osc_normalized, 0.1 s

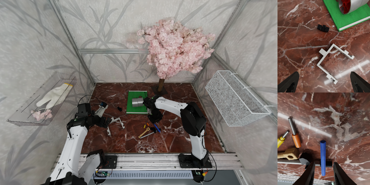R 254 -74 48, -20 -11 -97, 45 -89 1, 31. L 251 301 153, 52 -25 -82, -43 -90 0, 96. Camera -54 58 797, 64 0 -77, -1 -100 0

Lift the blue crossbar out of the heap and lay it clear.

[0.003, 0.001, -0.033, 0.001, -0.001, 0.004, 0.36, 0.000, 0.000, 0.000, 0.000, 0.000, 0.000, -1.00]
